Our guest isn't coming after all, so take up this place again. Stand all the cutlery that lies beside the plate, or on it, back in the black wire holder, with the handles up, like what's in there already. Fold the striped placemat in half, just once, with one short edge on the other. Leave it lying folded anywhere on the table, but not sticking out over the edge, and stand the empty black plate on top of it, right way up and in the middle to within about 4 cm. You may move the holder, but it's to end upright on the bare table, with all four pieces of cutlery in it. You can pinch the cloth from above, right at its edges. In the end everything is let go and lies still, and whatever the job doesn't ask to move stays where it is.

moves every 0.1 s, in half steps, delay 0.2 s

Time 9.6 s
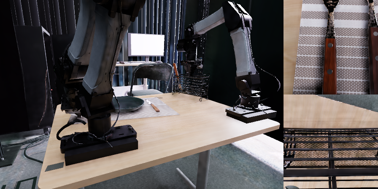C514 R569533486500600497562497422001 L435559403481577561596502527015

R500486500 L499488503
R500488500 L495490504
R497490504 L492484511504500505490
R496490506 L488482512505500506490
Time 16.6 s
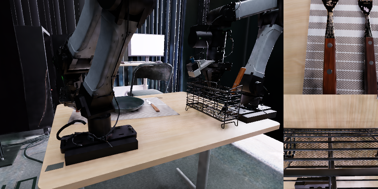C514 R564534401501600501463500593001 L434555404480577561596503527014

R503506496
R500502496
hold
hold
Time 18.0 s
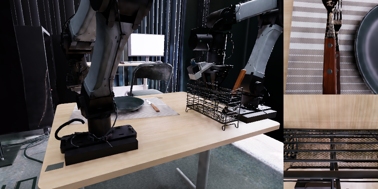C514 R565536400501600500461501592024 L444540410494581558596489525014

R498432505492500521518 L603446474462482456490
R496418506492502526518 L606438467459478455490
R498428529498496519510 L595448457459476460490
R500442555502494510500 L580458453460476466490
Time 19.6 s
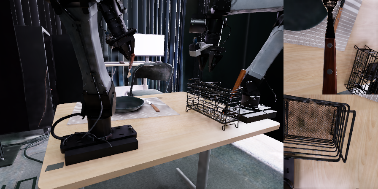C514 R567519428488599500447494585042 L491504405539588526573453549014

R507526599515478495500 L564456472471490476490
R504520578514480496500 L549468477475490481490
R511514574513476494500 L548470475474490482490
R520510579512474492500 L552470475471490481490
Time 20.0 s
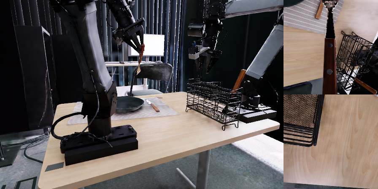C514 R568522440488599504441489580042 L500497403548585519567450555014

R531510594511476490500 L564460476469492477490
R523506573509480491500 L546472480476492482490
R510500544508482494500 L550472483472492482490
R501494521507488497500 L557470484468494480490
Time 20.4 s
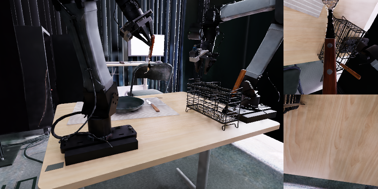C514 R571524451490599506434489575042 L509491401557581512560449561014

R501494515505494497500 L565466487468496480490
R502494514505498496500 L571466486463496478490
R502494514 L576466488461496479490
R503496512 L569470492464496480490
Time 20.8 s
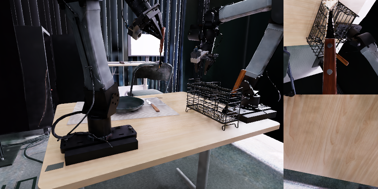C514 R571524452490599507430488570042 L519486400565576503555451568014

R505500506 L573476494462496480490
R505500502 L577478499459496479490
L572478502465498481490
L578486505462498480490
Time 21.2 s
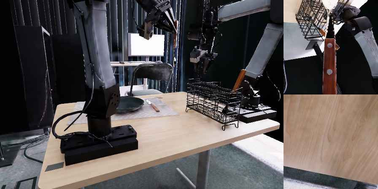C514 R571523453491599509429487570042 L531481399572569490550458576014

L581490508462500480490
L573492505465502483490
L570512509465502483490
L566534509468502484490
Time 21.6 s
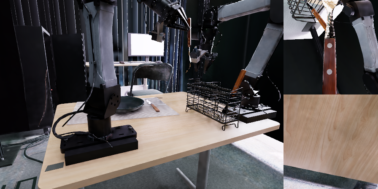C514 R571523453491599509429488570042 L543480401577560479547468582014

L558540506472502487490
L540564505479502492490
L523578507486500493490
L510564502491500495490
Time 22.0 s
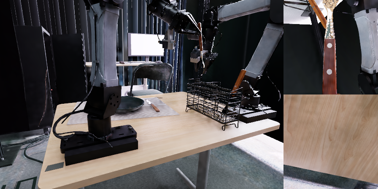C514 R572523453492599509429488570042 L552485402580552471547475585014

L510562502
L512554503503500492490
L512562501502500495490
L511564499
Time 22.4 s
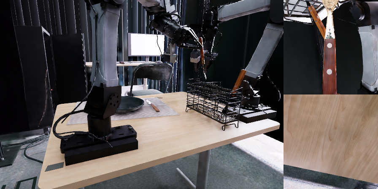C514 R572523453492599509429488570042 L553498403580551469546479586014

L512554503504500494490
L511552504
L508548503
L505536502
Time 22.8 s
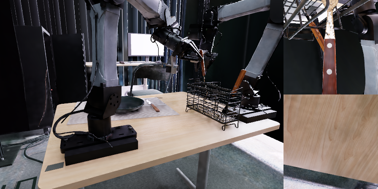C514 R572523453492599509429488570042 L555508403581550470546478586014

L504536500
L504536498
L503540496
L503540496495502503490
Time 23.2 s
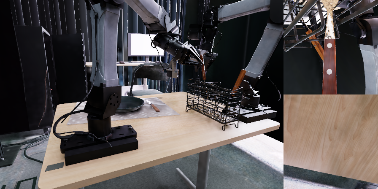C514 R572523453492599509429488570042 L556511404582549471545475586014

L501538497495502503490
L500538496495500503490
L499538494495500503490
L499532494495500503490
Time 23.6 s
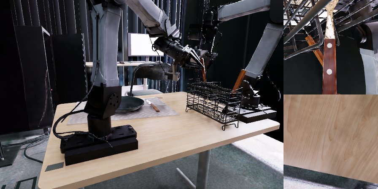C514 R572523453492599509429488570042 L556514404582549471545475586014

L499524494
L497520495495500503490
L497522493494500505490
L496522491494500505490
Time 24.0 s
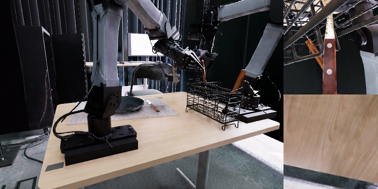C514 R572523453492599509429488570042 L557515404582549471545474586014

L494522492494500505490
L495520494494500505490
L496514497
L497508499
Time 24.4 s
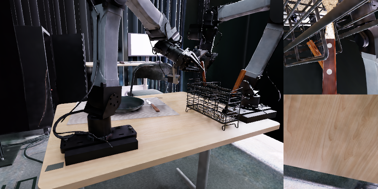C514 R572523453492599509429488570042 L556517404582549470546476586014

L497508499
L497506499
L497506499
L499506498
L497506499
L497506499
L497506499
L498506501
L498504501501500502518
L498504501501500502518
L498504501501500502515
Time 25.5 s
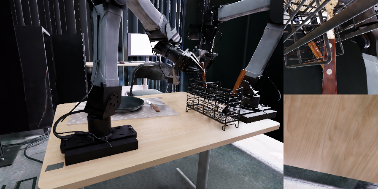C514 R572523453492599509429488570042 L557517404582549470546477586016

L501492502
L504484503506500495500
L504484503506500495500
L499482503506500495500
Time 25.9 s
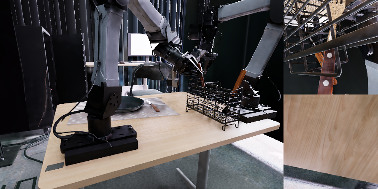C514 R571523453492599509429488570042 L556520403580551468546481587031

L497480504506500495500
L475464512506500495511
L454446520506500495511
L456446519505500496505
L444454522513502500500
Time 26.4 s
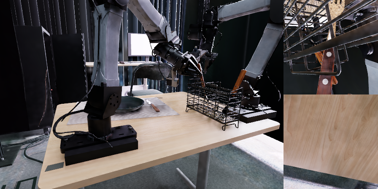C514 R571523453492599509429488570042 L553519404580552469546481587041

L434470514521504508500
L431482513523504511500
L422494517530504517500
L416504515534506521500
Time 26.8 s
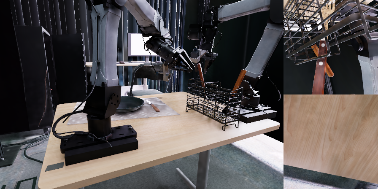C514 R571523453492599509429488570042 L544515409579556474545475585042

L428506512529506519500
L423510510531508523500
L418518505532512525500
L427516504529510524500
